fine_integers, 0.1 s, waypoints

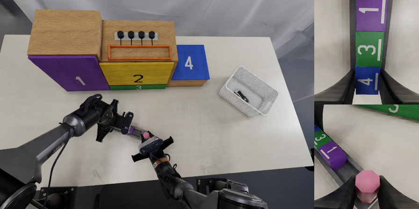R 222 -25 40, 76 32 -57, 39 -92 1, 24. L 280 116 31, 1 0 -100, -93 35 -1, 26. Camera 150 -6 707, 29 -10 -95, -5 -99 9
22155,-2532,3957,-25785,-5339,-13520,2387,27985,11600,3135,-17799,25792,-62,2577

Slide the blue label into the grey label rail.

22030,-2585,3710,-25866,-5422,-13349,0,27715,10946,3196,-17737,25897,-52,0
